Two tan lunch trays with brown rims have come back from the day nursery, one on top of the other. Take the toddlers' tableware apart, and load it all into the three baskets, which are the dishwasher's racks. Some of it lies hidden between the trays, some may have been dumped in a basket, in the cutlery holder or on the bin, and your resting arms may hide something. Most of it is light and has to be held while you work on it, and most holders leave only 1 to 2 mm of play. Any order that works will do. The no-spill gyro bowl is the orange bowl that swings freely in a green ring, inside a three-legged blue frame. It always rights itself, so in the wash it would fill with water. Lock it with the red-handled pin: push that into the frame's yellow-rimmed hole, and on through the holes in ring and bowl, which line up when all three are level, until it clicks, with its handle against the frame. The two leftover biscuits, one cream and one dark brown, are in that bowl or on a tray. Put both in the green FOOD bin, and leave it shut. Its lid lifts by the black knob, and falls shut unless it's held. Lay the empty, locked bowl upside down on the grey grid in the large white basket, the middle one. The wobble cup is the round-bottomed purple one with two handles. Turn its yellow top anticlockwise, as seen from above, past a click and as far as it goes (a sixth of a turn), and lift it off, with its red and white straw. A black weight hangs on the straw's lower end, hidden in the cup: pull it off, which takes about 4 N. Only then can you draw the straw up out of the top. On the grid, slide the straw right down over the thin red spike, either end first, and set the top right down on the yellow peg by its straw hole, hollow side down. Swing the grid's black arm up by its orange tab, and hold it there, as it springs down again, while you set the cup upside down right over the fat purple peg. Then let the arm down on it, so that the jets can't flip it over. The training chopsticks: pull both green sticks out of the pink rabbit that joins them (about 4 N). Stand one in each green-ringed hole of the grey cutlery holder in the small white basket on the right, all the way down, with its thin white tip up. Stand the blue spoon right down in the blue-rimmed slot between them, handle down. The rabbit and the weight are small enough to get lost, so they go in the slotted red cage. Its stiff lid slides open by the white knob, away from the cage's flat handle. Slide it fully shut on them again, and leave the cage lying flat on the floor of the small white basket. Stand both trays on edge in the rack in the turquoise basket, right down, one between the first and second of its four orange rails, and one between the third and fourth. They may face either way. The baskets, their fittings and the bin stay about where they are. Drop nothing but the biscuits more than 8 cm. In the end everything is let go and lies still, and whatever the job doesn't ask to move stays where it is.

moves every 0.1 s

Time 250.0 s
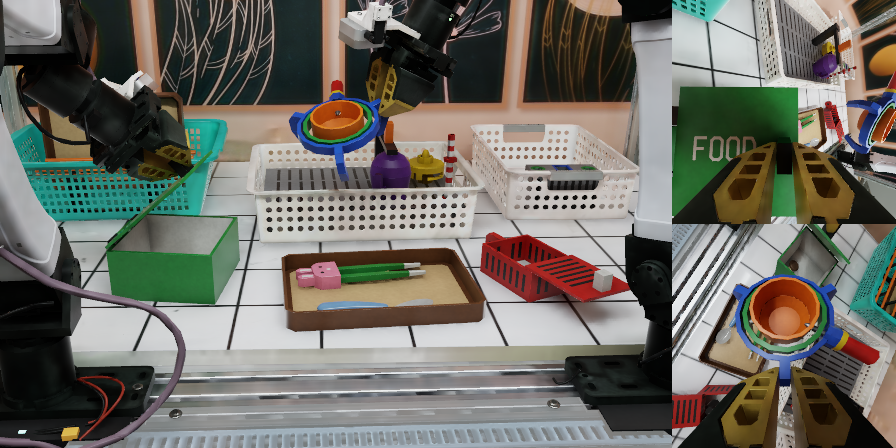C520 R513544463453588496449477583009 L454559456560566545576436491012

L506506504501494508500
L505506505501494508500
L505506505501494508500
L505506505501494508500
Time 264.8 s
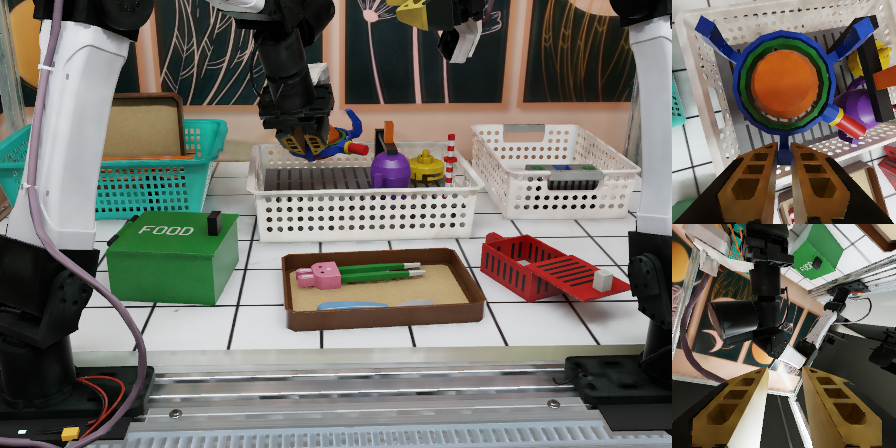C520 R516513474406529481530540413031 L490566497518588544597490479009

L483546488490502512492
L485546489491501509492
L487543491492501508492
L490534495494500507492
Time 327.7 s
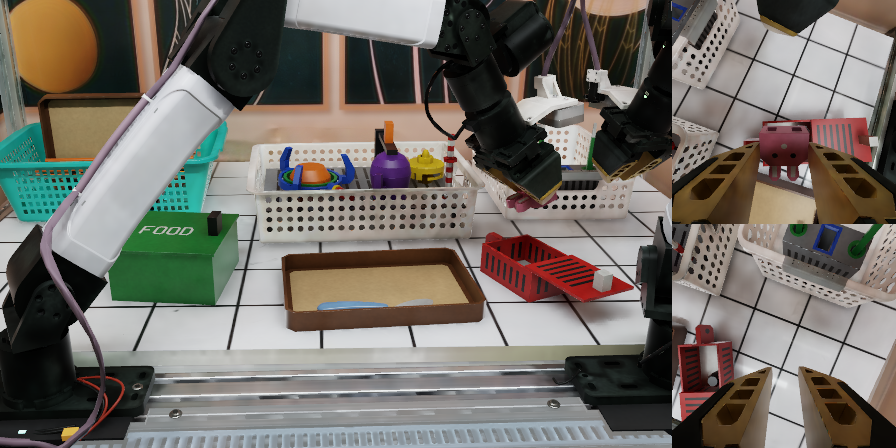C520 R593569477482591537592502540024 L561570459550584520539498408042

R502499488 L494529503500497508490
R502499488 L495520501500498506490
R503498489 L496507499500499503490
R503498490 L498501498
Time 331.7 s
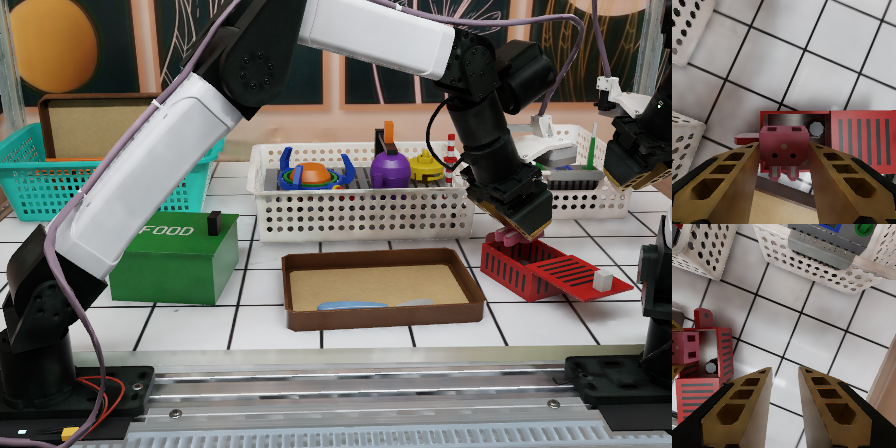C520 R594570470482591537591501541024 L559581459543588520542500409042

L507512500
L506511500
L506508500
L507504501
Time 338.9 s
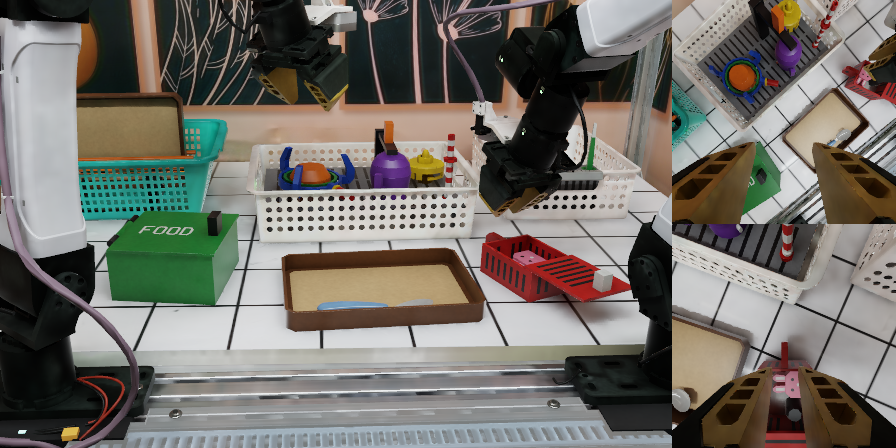C520 R554578468482591538591501543024 L492542470526590533578500438053

L487488490
L489489491
L493494494
L497500497
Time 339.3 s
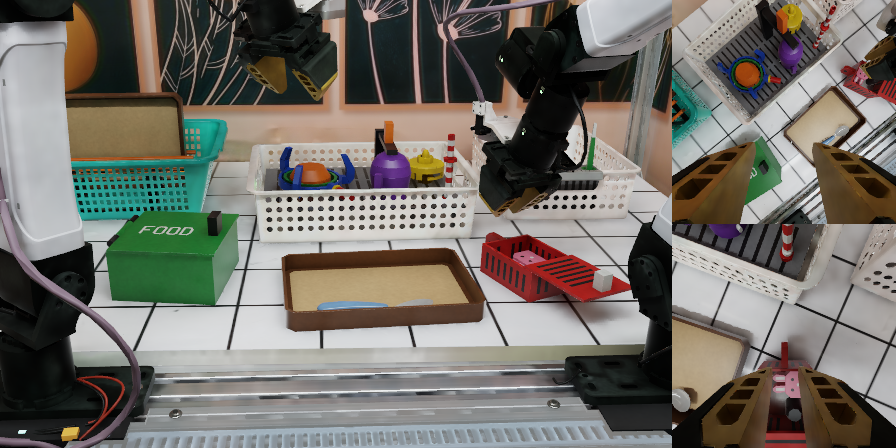C520 R554578468482591538591501543024 L489538468527590535579500439053

L500504500
L501503501
L501502501
L501502502
L501502502
L501502502
L501502501
L501502501
L501502501
L501502501
L501502501
L501502501
L501502501
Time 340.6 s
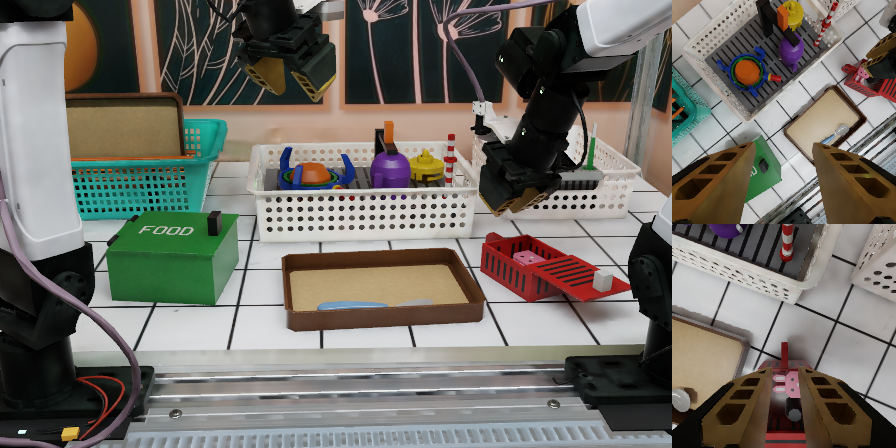C520 R554578468482591538591501543024 L488539467526590534579500439053

L501502501
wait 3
R498509504
R496516508
R496517509
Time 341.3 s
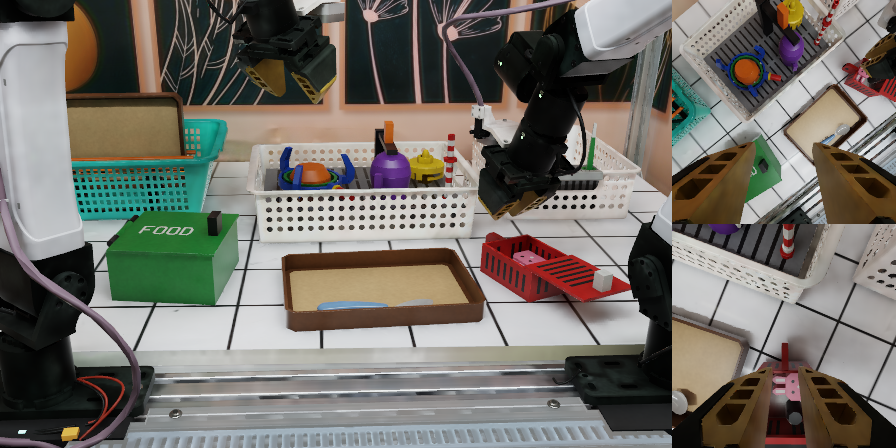C520 R554580469482591537590501543024 L488539467526590534579500439053

R496517510
R495515511
R496511510
R496512509
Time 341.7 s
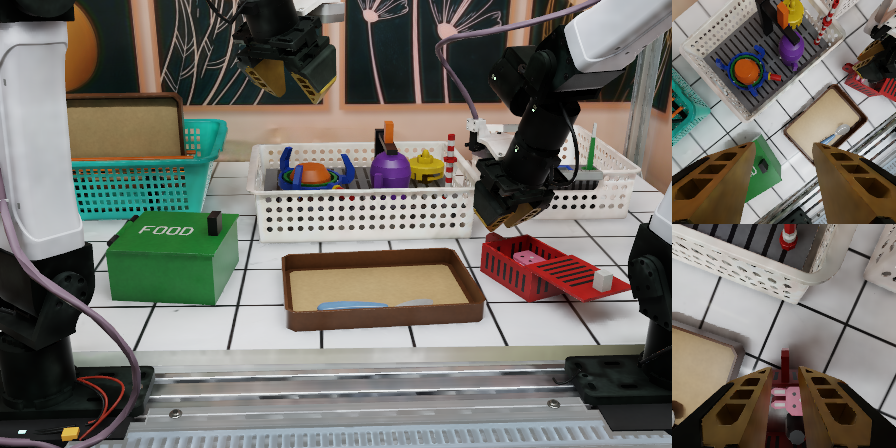C520 R553584470482591537590501543024 L488539467526590534579500439053

R497511509
R497511508
R497512507
R497512506
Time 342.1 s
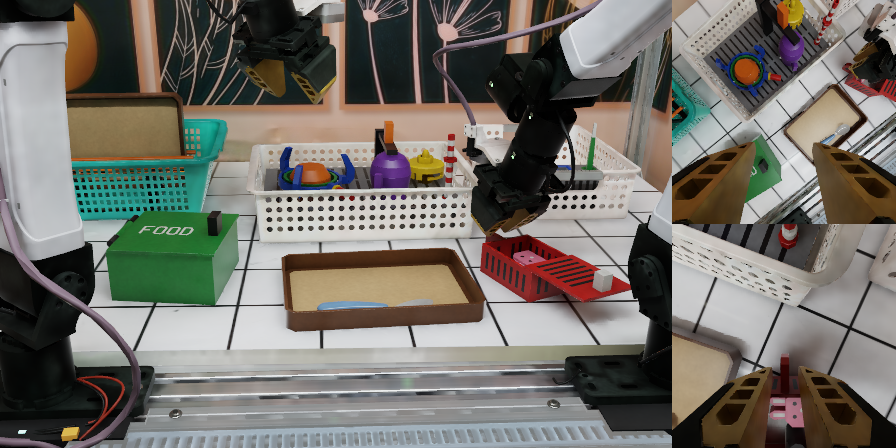C520 R553586472482591537590501543024 L488540467526590534579500439053

R497513506
R497511506
R498508505
R498505505
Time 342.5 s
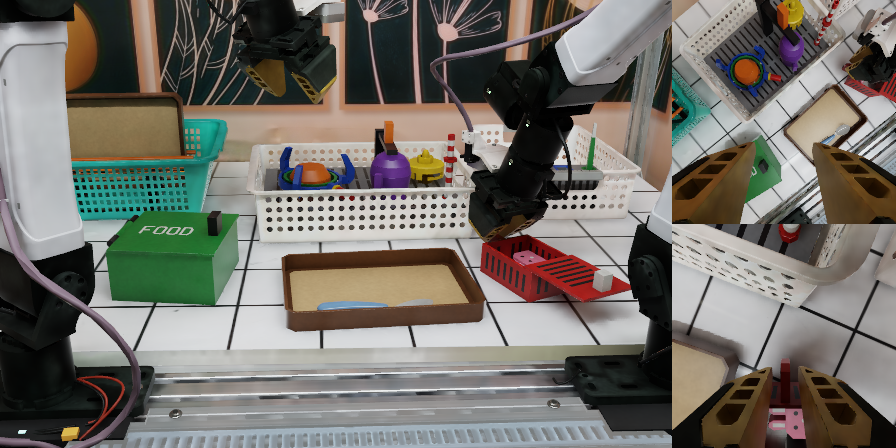C520 R552588472481591538590501543024 L488539467526590534579500439053

R499504504
R499505503
R499505502
R499504502
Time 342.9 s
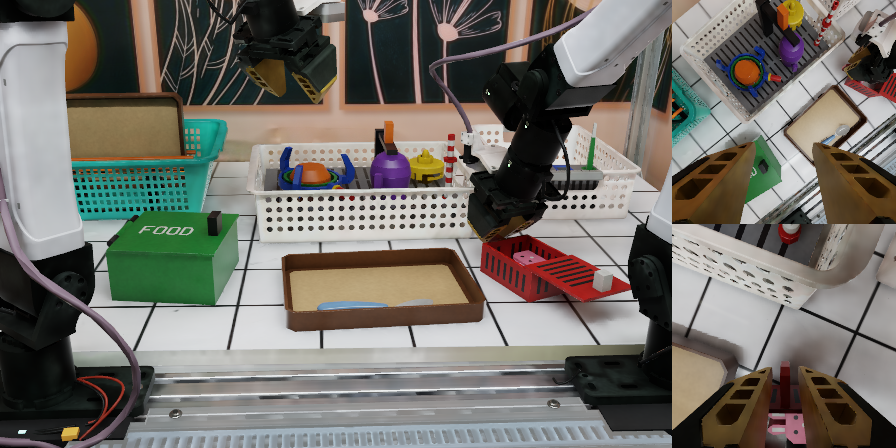C520 R552589473481591538590500543024 L489539468526590534579500439053

R500502501
hold
hold
hold
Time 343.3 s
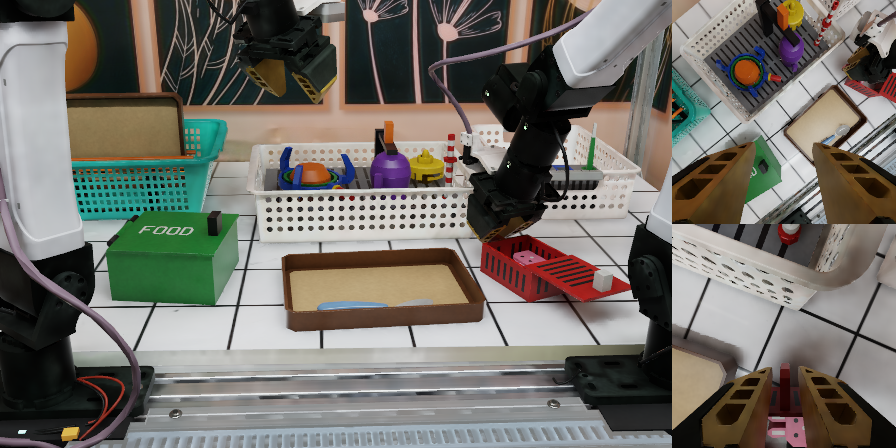C520 R552589473481591538590501543024 L489539468526590534579500439053

hold
L506505489503510510500
L511511478505520521500
L517517467508531531495
L517521459508537537495
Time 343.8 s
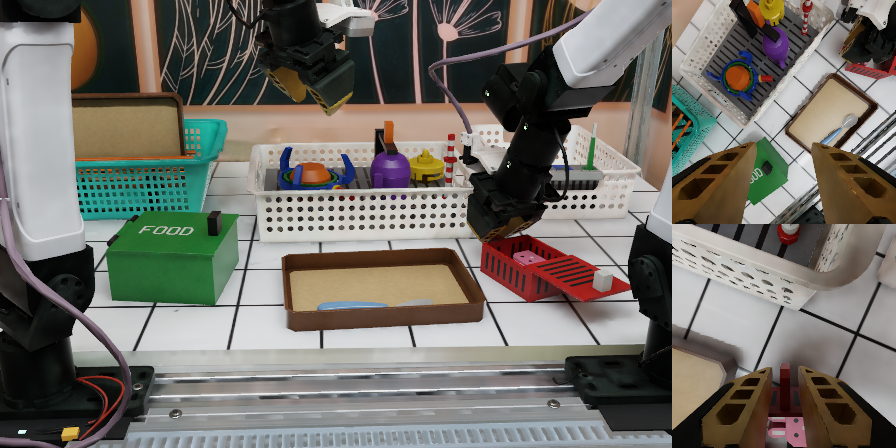C520 R552589473481591538590501543024 L495542462519591536564516425050

R500501500499500500476 L510521458510539540493
R500501500499500500476 L505520460511540542495
R500500500500500500491 L503519462512540543494
R501500500500500500492 L502517464512540543500
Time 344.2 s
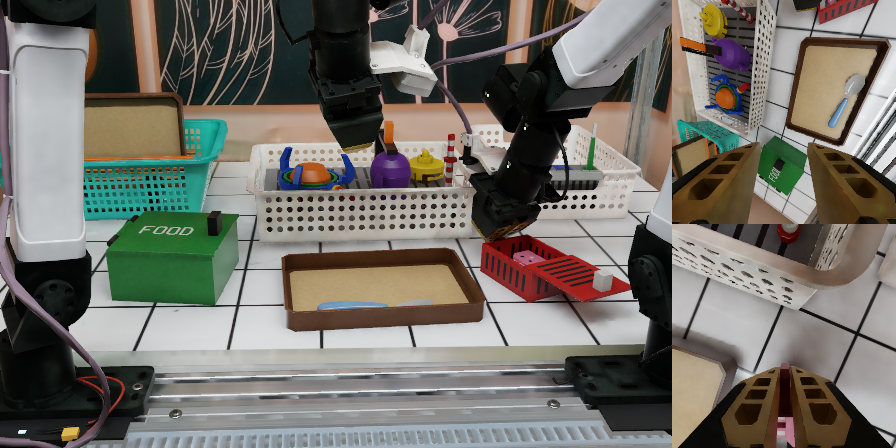C520 R552589473481591538590501543008 L503548450506591542525539411043

R501500500500500500492 L501516465514540543494
L500513466515540544495
R501485498499500499492 L501511467516540544495
R502470496498500499492 L502509469518540544500
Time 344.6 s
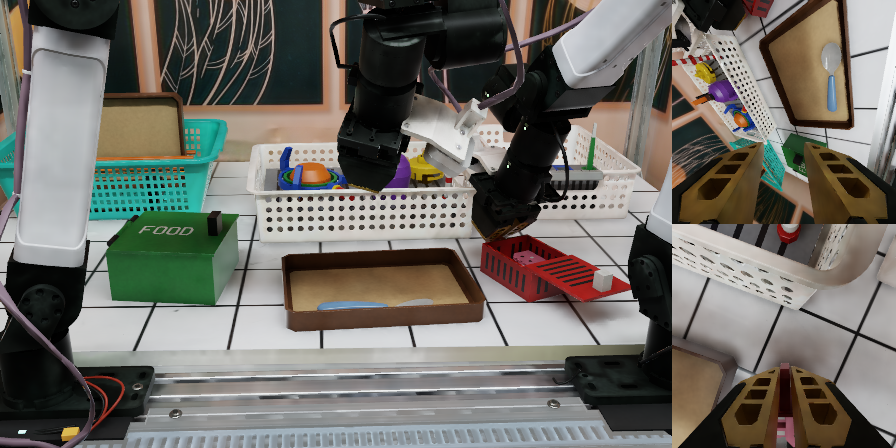C520 R552589473482591537590501543008 L511555436494582556465551421036

R497452497498501498492 L501509470520540544500
R491435501 L501507470521540544500
R467440506504504494492 L502505471523539543500
R449454504504506489492 L503503472524537542500
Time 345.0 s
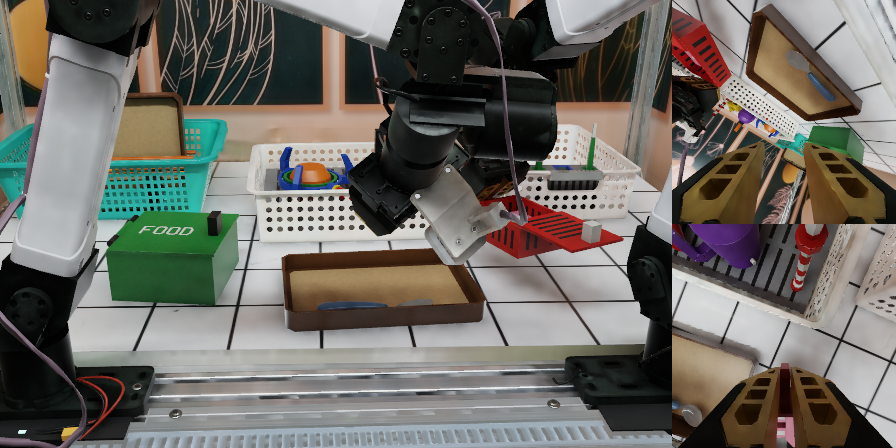C520 R544574475483591538590498544008 L516560424495568573422543454035

R435471501508510485492 L500500479522530536500
R437481503512515483492 L498498485519523530500
R443482504517522487492 L493493496514514522500
R444477507522526492492 L491490501510509516500
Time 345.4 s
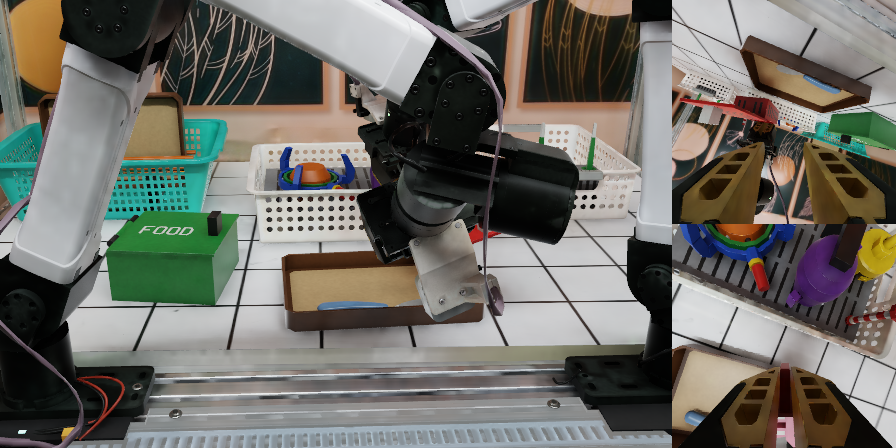C520 R517571473497589546591483539008 L519563418499557582408531477035

R457474505518524497492 L489490503508505513500
R470474502513520500492 L489491502507504512500
R492478503508515500492 L489491502506503511500
R506482504505511498492 L489492501505503511500
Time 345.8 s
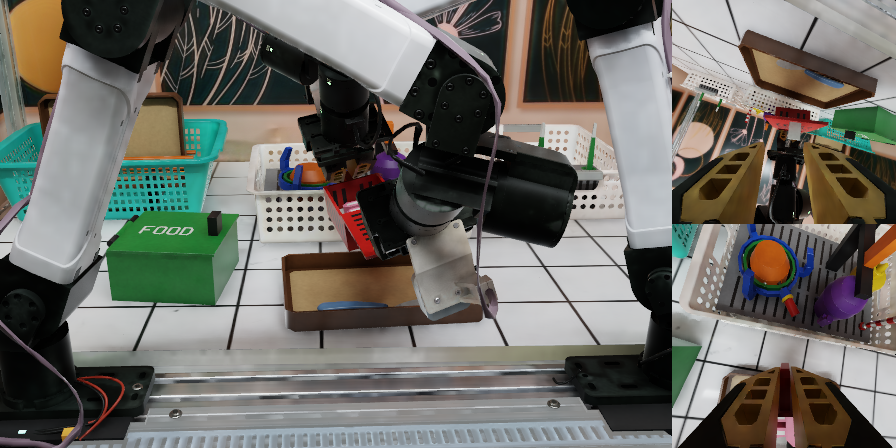C520 R503567473502583555596482523008 L518562418499554584406529480035

R511487504504507497492 L489493501504503510500
R510489503503504496492 L491495500503502508500
R508489504503503497492 L492497501502501506500
R507489504503503497492 L494498501501500504500
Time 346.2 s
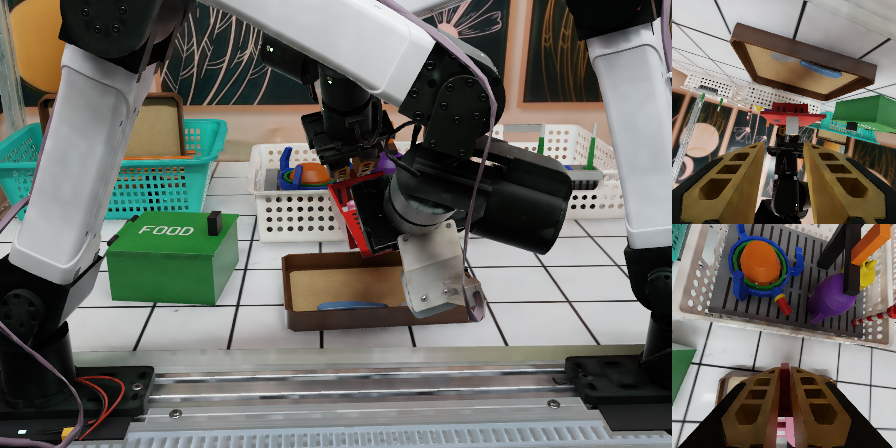C520 R505566473506583556596481519008 L517561419497552586404524483035

R505490504503502498492 L496499500
R503493503
R502497501
hold
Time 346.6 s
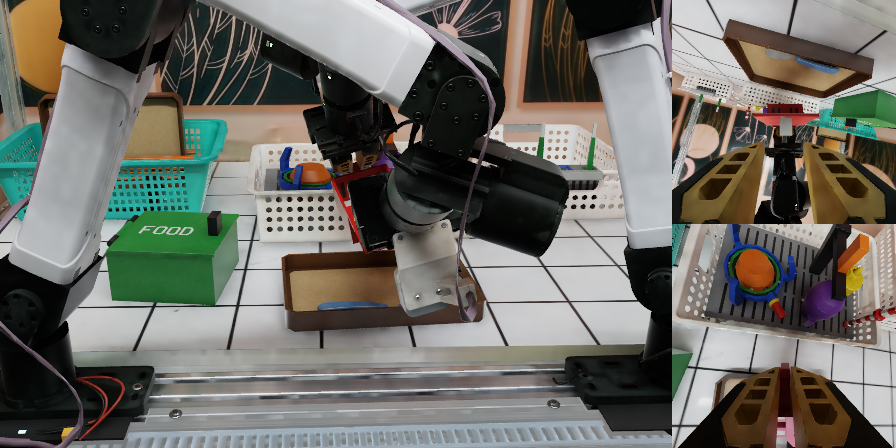C520 R506564474508582557596479517008 L516560419496551586404521483035

hold
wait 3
L501504505
L501507510
L501507510
